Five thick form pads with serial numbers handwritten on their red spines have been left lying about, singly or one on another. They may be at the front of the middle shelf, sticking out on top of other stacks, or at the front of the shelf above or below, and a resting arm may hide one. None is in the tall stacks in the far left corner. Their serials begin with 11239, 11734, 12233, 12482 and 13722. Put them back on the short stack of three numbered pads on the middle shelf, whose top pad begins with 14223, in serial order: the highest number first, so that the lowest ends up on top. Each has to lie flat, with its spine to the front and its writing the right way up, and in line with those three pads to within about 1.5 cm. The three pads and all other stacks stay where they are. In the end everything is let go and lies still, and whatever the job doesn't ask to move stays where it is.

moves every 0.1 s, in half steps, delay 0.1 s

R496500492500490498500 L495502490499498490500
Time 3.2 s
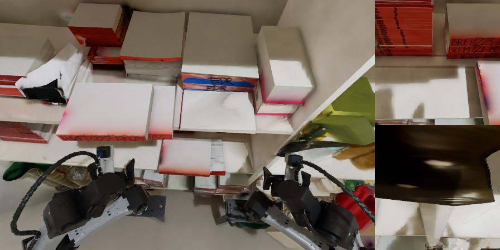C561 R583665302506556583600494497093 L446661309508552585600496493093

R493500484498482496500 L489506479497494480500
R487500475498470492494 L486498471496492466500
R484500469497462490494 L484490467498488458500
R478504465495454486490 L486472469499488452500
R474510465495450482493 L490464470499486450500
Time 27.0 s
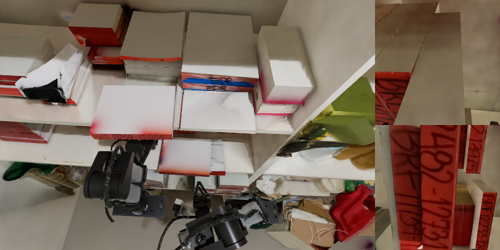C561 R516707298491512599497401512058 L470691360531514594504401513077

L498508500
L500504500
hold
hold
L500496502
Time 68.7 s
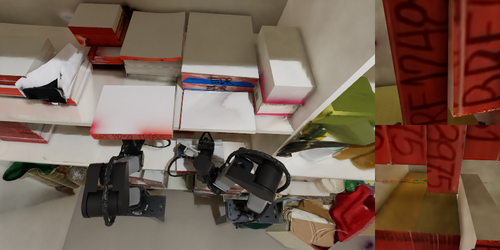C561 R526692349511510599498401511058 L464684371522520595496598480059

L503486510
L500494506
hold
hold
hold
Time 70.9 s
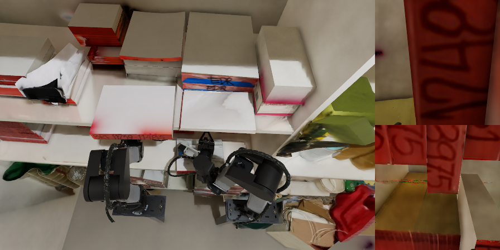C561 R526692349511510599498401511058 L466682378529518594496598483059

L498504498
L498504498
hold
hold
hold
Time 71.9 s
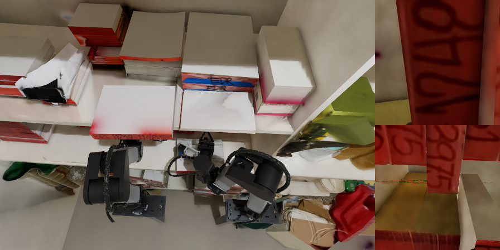C561 R526692349511510599498401511058 L466682377530522593494598479038

L498450506506498500462
L498458506508498500463
L498440502520498499463
L498418496532498496490
L497390488544498494490
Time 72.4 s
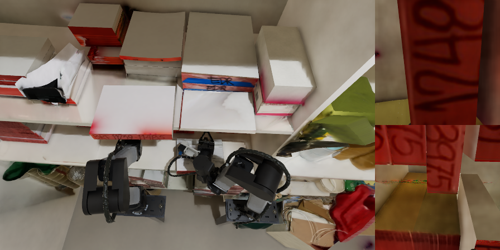C561 R526692349511510599498401511058 L466680377530523592496597477036

L497368480554498491490
L497366480556498491466
L497366482556500491467
L499366490554500491467
L502366494554502493467
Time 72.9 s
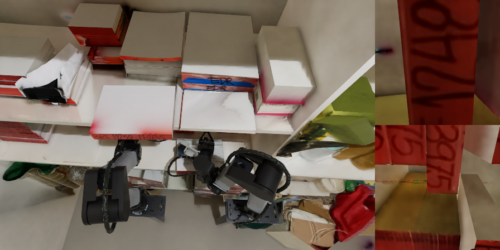C561 R526692349511510599498401511058 L466677373530518594498598482033

L500368498552500493490
L500370500552500493490
L500370500552500493490
L500370500552500493490
L498372500552500495490
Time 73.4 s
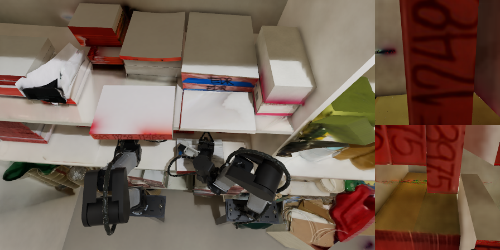C561 R526692349511510599498401511058 L466676373530517594498599483033

L498378502550500495490
L500386502548500495490
L504394504544502498490
L504404504542502500490
L504414502538502502490
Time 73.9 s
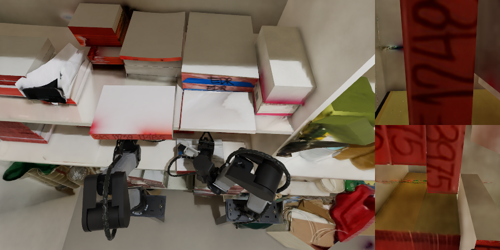C561 R526692349511510599498401511058 L465670373530510595502599489033

L504424502534502504490
L502432502530500504490
L502442502526500505490
L500450502522500503490
L498456502518498503490
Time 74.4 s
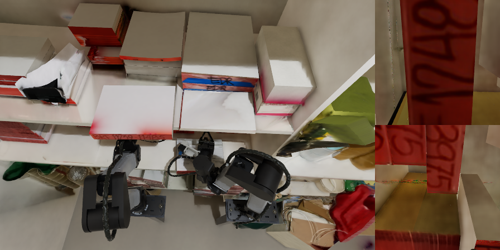C561 R526692349511510599498401511058 L465665373530503595502600497033

L498460502516498503490
L498462502516498503490
L496466502516498503490
L498472502514498503490
L498474500512498503490
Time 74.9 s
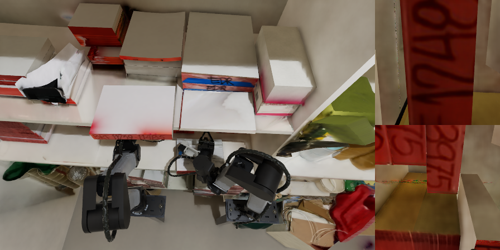C561 R526692349511510599498401511058 L465664373531501595502600499033

L498476500512498503490
L498476500512498503490
L498476500512500501490
L500476500512500501490
L500476500512500501490
L500476500512500501490
R485500513502506500500 L500476500512500501490
R469498528506512498500 L500476500512500501490
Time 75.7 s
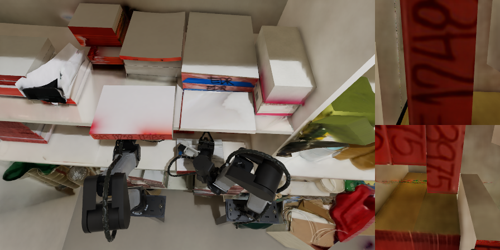C561 R525692349511510599499401510058 L465664373530501595501600499033

R464502546506518498500 L500476500512500501490
R473514554504520492500 L500476500512500501490
R494516536502516492500 L500476500512500501490
R504514536500508492500 L500476500512500501490
R506514534500502492500 L500476500512500501490
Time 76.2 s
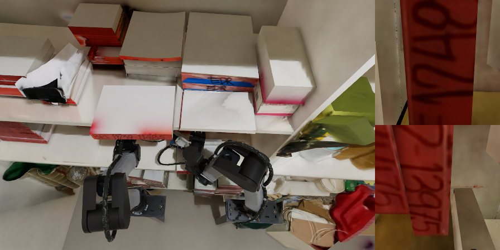C561 R519690358519506598502400506058 L465664373530501595501600499033

R502514538498498492500 L500476500512500501490
R496516528498494492500 L500474500512500501490
R493518522498494492500 L500472498512500501490
R493520520496494492500 L500472498512500501490
R495520520496496494500 L500474498512500501490
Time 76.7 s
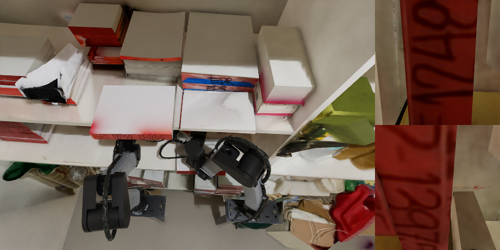C561 R520690364521505598501400505058 L465664373530501595501600499033

R497518520496496494500 L500474498512500501490
R497522512496496492500 L500474498512500499490
R497524512495496490500 L500474498512500499490
R497526514493498490500 L500474498512500499490
R499524516496498492500 L500474498512500499490
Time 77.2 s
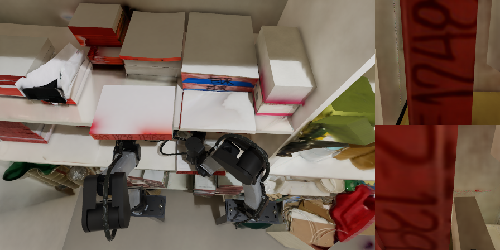C561 R521690367520505598501400505058 L465664373530501595501600499033

R499520514496498492500 L500474498512500499490
R499520514496500494500 L500474498512500499490
R503520512496500494500 L500474498512500499490
R503520514496502494500 L500474498512500499490
R503520514498502494500 L500474498512500499490
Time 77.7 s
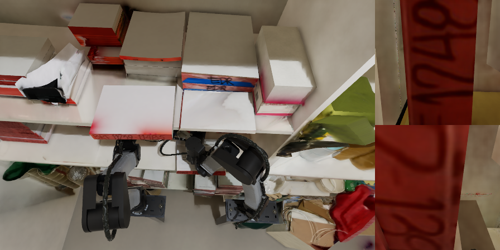C561 R520690367518506598501400506058 L465664373530501595501600499033

R505518512498502494500 L500474498512500501490
R505518512498502494500 L500474498512500499490
R505518512498502494500 L502474498512500499490
R502508504498500498489 L502474498512500501490
R500500494498500500489 L500474498512500501490
R502500494498500500460 L500474498512500501490
R502500496498498500460 L500474498512500501490
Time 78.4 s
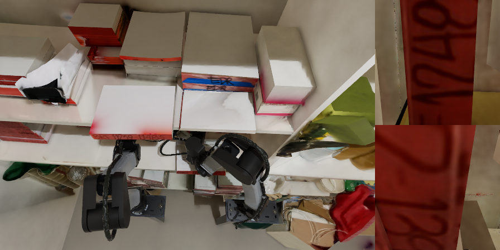C561 R520691367518507598500400507041 L465664373530501595501600499033

R502496496500498502467 L500474498512500501490
R500494496500498500466 L500474498512500501490
R500496496500498500466 L500474498512500501490
R500496496 L500474498512500501490
R500496496 L500476498512500501490
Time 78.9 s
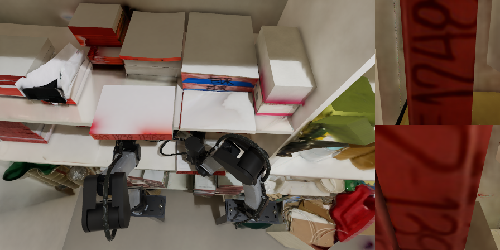C561 R520691367518507598500400508034 L465664373530501595501600499033

R489500491500494500490 L500476498512500501490
R479506485498490498490 L500476498512500501490
R481506479498490498490 L500474498512500501490
R482504471498492498490 L502476498512500501490
R482504465498492498490 L502474498512500501490
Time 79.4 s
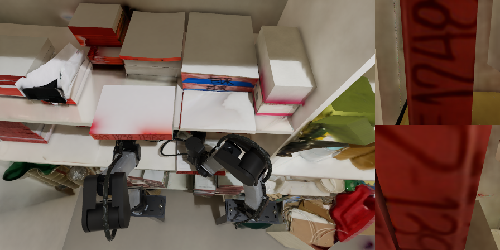C561 R520691365517508598500400508034 L465664373530501595501600499033

R482504463498494498490 L500474498512500501490
R483504473500494498490 L500476498512500501490
R485504475500494496490 L500476498512500501490
R485504477500494496490 L500476498512500501490
R485502477500494498490 L500476498512500501490
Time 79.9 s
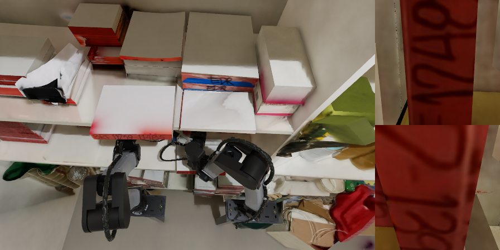C561 R520691361517508598501400508034 L465663373530501595501600499033

R485502477500494498490 L500476498512500501490
R485502477500494498490 L500476498512500501490
R491500482500498498490 L500476498512500501490
R497498490500500498490 L500476498512500501490
R498498494 L500476498512500501490
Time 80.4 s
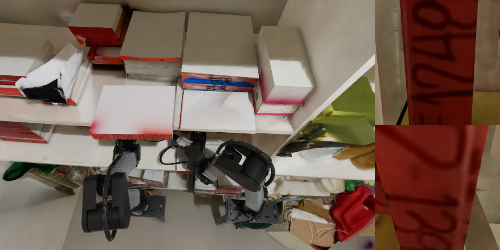C561 R519691358516508598500400508034 L465663373530501595501600499033

R496498494 L500476498512500501490
R496498494 L502476498512500501490
R496498496 L502476498512500501490
R496498496 L500476498512500501490
R494498496 L500476498512500501490
R494498496 L500476498512500501490
R496498496 L500476498512500501490
R496498496 L500476498512500501490
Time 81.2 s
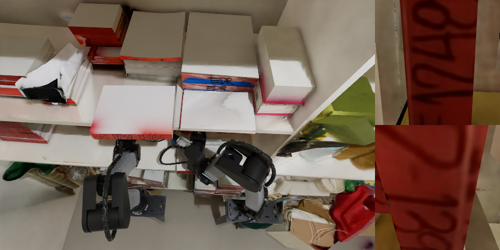C561 R519691358517508598500400508034 L465663373530501595501600499033

R496498498 L500476498512500501490
R496500498 L500476498512500501490
L500476498512500501490
L500476498512500501490
R476498501500490502490 L500476498512500501490
R454496500500480504490 L502476498512500501490
R444496503500480504490 L500476498512500501490
R436496503500480504490 L500476498512500501490
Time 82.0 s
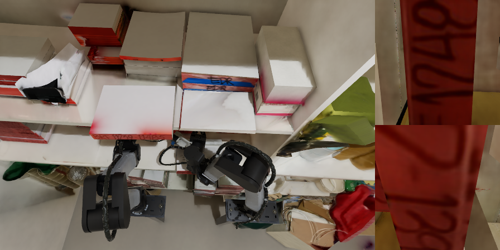C561 R519691358517508598500400508034 L465663373530501595501600499033

R430498506500482504490 L500476498512500501490
R430498510500484506490 L500476498512500501490
R437502511500486506490 L500476498512500501490
R443506513500488508490 L500476498512500501490
R451506513500490508490 L502476498512500501490
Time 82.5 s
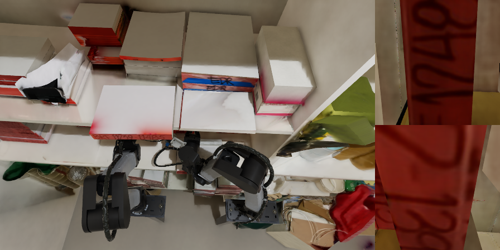C561 R512689357512508599498400508034 L465663373530501595501600499033

R456506510500492508490 L500476498512500501490
R470506510500496508490 L500476498512500501490
R483506511500500508490 L500474500512500501490
R493508510500504506490 L500472500512500501490
R499508510500506506490 L500472500512500501490
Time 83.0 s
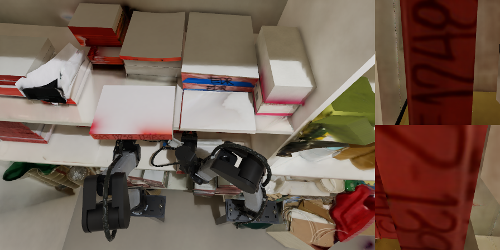C561 R509690358511508599498400508034 L465664373530501595501600499033

R505508512500510504490 L500472500512500501490
R509508512500512504490 L500472500512500501490
R509508512500512504490 L500472500512500501490
R509508512500512504490 L500472500512500501490
R509508514502510502490 L500474500512500501490
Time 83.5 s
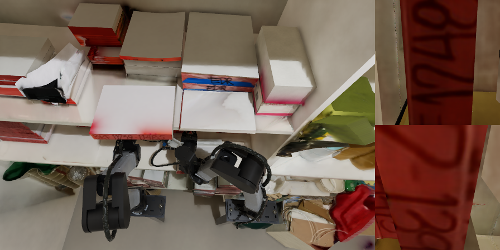C561 R509690357512508599499400509034 L465664373530501595501600499033

R509506514502510502490 L500474500512500501490
R509506514502510502490 L500472500512500501490
R509506514502510502490 L500472500512500501490
R509506512500510502490 L500474500512500501490
R508504508500508502490 L500474500512500501490
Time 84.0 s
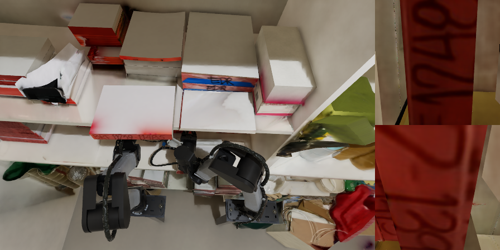C561 R509690358512508599499400508034 L465664373530501595501600499033

R510502505500506500490 L500474500512500501490
R510502503 L500474500512500501490
R510502503 L500474500512500501490
R510502503 L500472500512500501490
R524502501500510498490 L500474500512500501490
R536500498500514496490 L500474500512500501490
R540500496500512496490 L500474500512500501490
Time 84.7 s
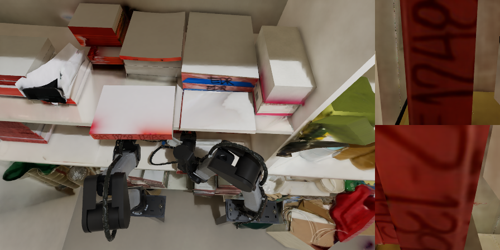C561 R509690359514508599500400508034 L465664373530501595501600499033

R544502496500512496490 L500474500512500501490
R544502496500512496490 L500474500512500501490
R540502494500510496490 L500474500512500501490
R536502492500510498490 L500474500512500501490
R532502492500508498490 L500474500512500501490
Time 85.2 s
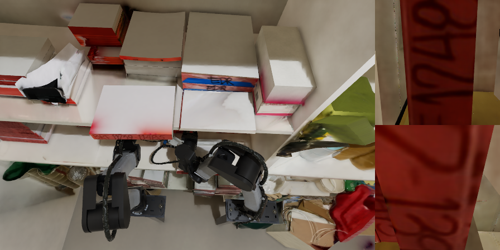C561 R511690359515507599499400507034 L465664373530501595501600499033

R520506491498504498490 L500474500512500501490
R512508491498500500490 L500474500512500501490
R506510492498496500490 L500474500512500501490
R504510492 L500474500512500501490
R504516492 L500474500512500501490
R504522492 L500474500512500501490
R504526492 L500474500512500501490
R504526492 L500474500512500501490
R506524492 L500474500512500501490
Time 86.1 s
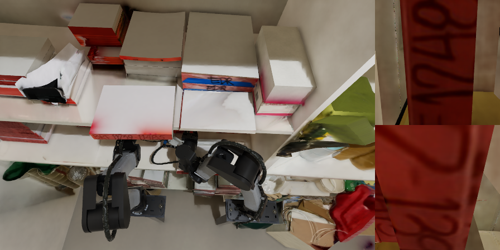C561 R511691359515506599500400506034 L465664373530501595501600499033

R505524490496494500490 L500474500512500501490
R505522490496494500490 L500474500512500501490
R505522490496494500519 L500474498512500501490
R503522490496494500519 L500476498512500499490
R504522492496496500517 L500476498512500499490
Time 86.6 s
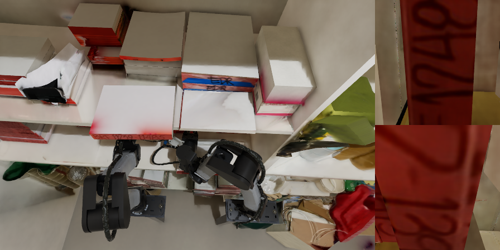C561 R512691359515506599500400507043 L465664373530501595501600499033

R492512494498494500500 L500476498512500499490
R488506497498494498500 L500476498512500499490
R488504497498494498500 L500476498512500499490
R490500499498494498514 L502476498512500499490
R492496500498496498514 L500476498512500501490
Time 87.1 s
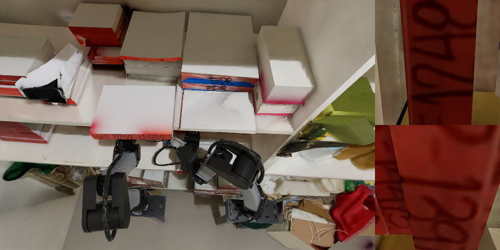C561 R513693359516507598501400507055 L465664373530501595501600499033

R494496498498496498508 L500476498512500501490
R496496498 L500476498512500501490
R496494500 L502476498512500501490
R496492500 L500476498512500501490
R496492500 L500476498512500501490
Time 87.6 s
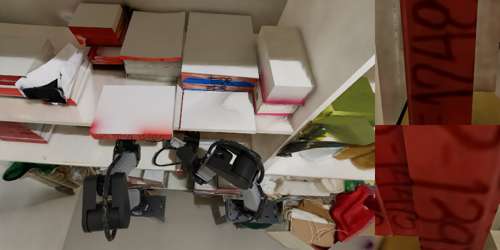C561 R512694359515508599500400508065 L465664373530501595501600499033

R496492500 L500474498512500501490
R498490500 L500476498512500501490
R498490500 L500474498512500501490
R498488500 L500474498512500501490
R498492500 L500476498512500501490
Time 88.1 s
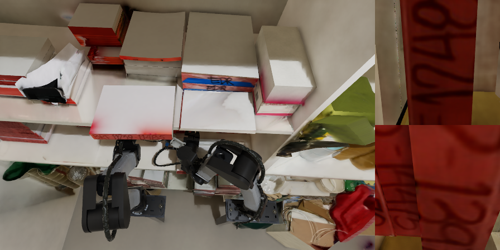C561 R512694359514509599500400509065 L465664373530501595501600499033

R500496500 L500476498512500501490
L500476498512500501490
L502476498512500501490
R491494472504498498500 L502474498512500501490
R483488447504494498500 L500474498512500501490
R459488440506492498480 L500476498512500501490
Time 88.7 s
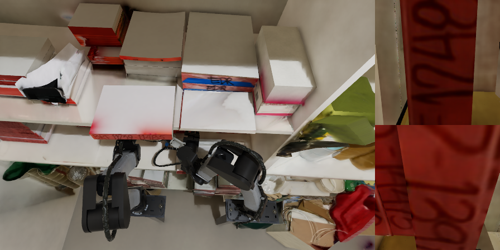C561 R510693356512508599498400508065 L465664373530501595501600499033

R441488449508492500480 L500476498512500499490
R440492467508494502489 L500476498512500501490
R437500485506496502479 L500476498512500501490
R444510495504496498480 L500474498512500501490
R448514501504496496490 L500474498512500501490
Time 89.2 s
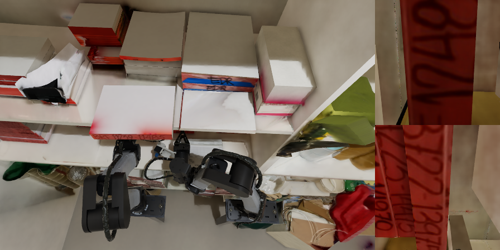C561 R498690349503504600500400504026 L465664373530501595501600499033

R462514502502496496500 L500476498512500501490
R466514504502496496481 L500476498512500501490
R470514506502494496481 L500476498512500501490
R468516508502494496492 L500476498512500501490
R470518506502494496500 L500474498512500501490
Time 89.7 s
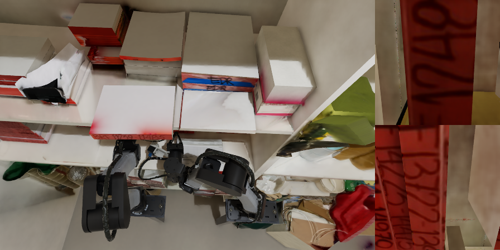C561 R492690349501502600499400502005 L465664373530501595501600499033

R474518505500494496500 L502476498512500501490
R476516509502494496500 L502474498512500501490
R479516511502494496500 L500474498512500501490
R481518515502494496500 L500474498512500501490
R487518513 L500474498512500501490
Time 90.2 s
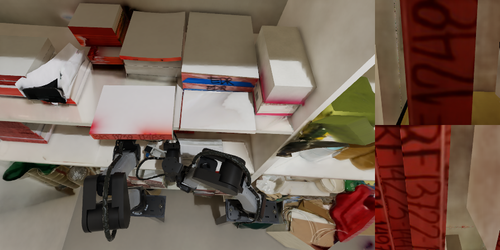C561 R488690350497501600498400501005 L465664373530501595501600499033

R490516509 L500474498512500501490
R494516508 L500476498512500499490
R494518506 L500474498512500499490
R494518506 L500474498512500501490
R496518506 L500476498512500501490
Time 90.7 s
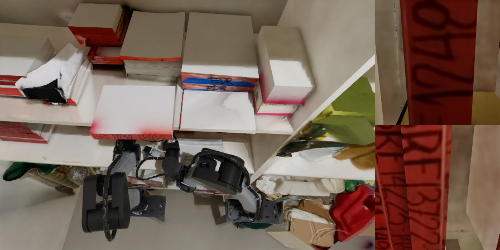C561 R487690351496501600498400501005 L465664373530501595501600499033

R498516504 L500476498512500501490
R500508502 L502476498512500501490
R498500502 L500474498512500501490
L500476498512500501490
L500476498512500501490
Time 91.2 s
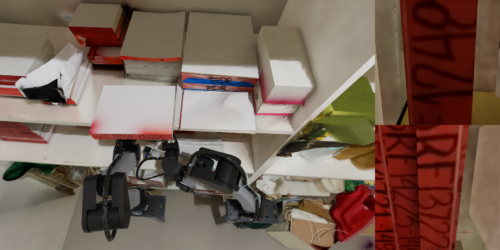C561 R487692351496501600497400501005 L465664373530501595501600499033

L500476498512500499490
L500474498512500501490
L500474498512500501490
R501506518 L500476498512500501490
R500508536498500498500 L500474498512500501490
R509506548498504498500 L502476498512500499490
R513502547498506498500 L500474500512500501490
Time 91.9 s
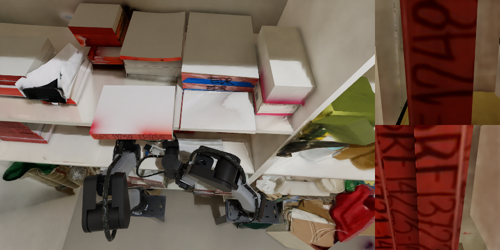C561 R487692355497501600497400501005 L465664373530501595501600499033

R508502540 L500474500512500501490
R508504542 L500472500512500501490
R508506542 L502472500512500501490
R506506540 L500474500512500501490
R506508534 L500474500512500501490
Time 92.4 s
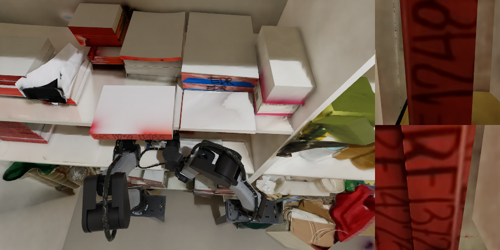C561 R489692363499501600498400501006 L465664373530501595501600499033

R506508530 L500472500512500501490
R505510522 L500474500512500501490
R503510512498500496500 L500472500512500501490
R498510502498498496500 L500474500512500501490
R496508496 L500474500512500501490
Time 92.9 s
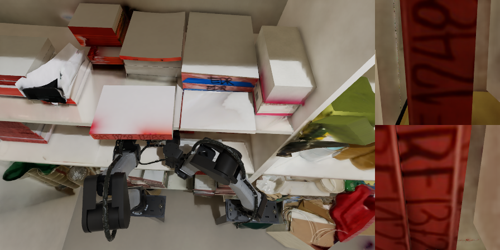C561 R488691365498501600498400501006 L465664373530501595501600499033

R494508492498496498500 L500474500512500501490
R491508490 L500474500512500501490
R493508490 L500474500512500501490
R496508494 L500474500512500501490
R498508494 L500474500512500501490
R498508494 L500474500512500501490
R498508494 L500474500512500501490
R498508494 L500474500512500501490
R498508494 L500474500512500501490
R498508494 L500474500512500501490
R500506496 L500474500512500501490
L500474500512500501490
L500474500512500501490
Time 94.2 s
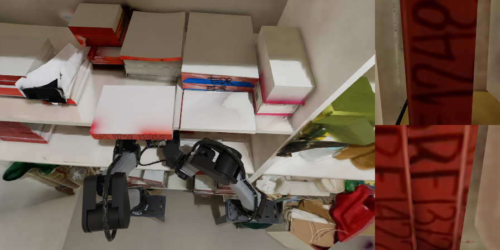C561 R488692364497501600497400501006 L465664373530501595501600499033

L500474500512500501490
L500474500512500501490
L500472500512500501490
R505496474 L500474500512500501490
R509492445500502504500 L500474500512500501490
R530486432496502504512 L500474500512500501490
R553468437496504508512 L500474500512500501490
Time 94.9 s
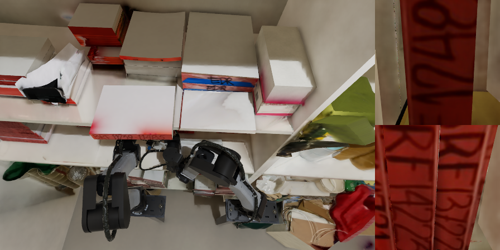C561 R489697357494505600492400505011 L465664373530501595501600499033

R564450457499506512506 L500474500512500501490
R570444464499506514514 L501476486510498501490
R572454466497506510514 L503480474510498501490
R576462460494504508507 L504484464508496504490
R576466456492502508513 L505498450504496504490
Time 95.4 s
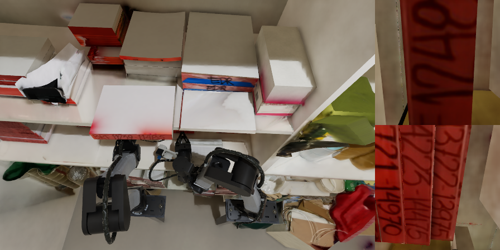C561 R503692347495510599494401509031 L465661372529498596500600502033

R574472454490500507513 L507520440496496504490
R574478454488498505507 L505540440488496505490
R572486452486496503514 L503554446482494505490
R569496448484494501514 L502564456478494505490
R552502459486496501507 L498564468478494503490
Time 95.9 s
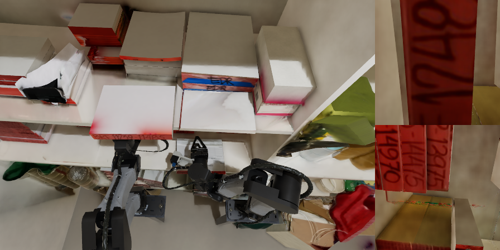C561 R518688337492516598496401516057 L467659361528498596498600503033

R546510463486496499514 L495570486480494503490
R546516465486496497514 L496570498484494503490
R539514472490496495507 L496558502488496503490
R535510476492496496513 L496544502494496500490
R531510478492496496513 L496524500
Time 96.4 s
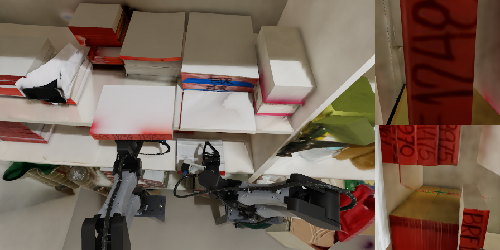C561 R526689331489523597496403523076 L466670361525510596497600491033

R525508483494498498507 L500508498508500500490
R523504483 L502498496510502499490
R521506485496498498500 L504490494512502499490
R521504487 L504486494512502499490
R522498491 L504488494512502499490
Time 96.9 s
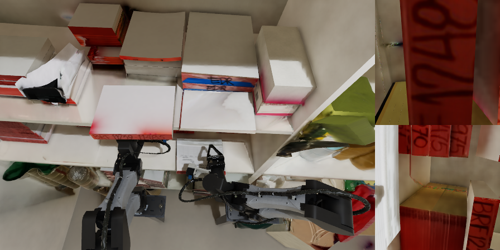C561 R530691328487526596494404526083 L465672361524512596497599489033

R518500491 L504490494510502499490
R516502491498500500500 L504488494510502499490
R516498493 L504482498512502499490
R516494493 L502474500514502499490
R516494495 L502470502516502499490
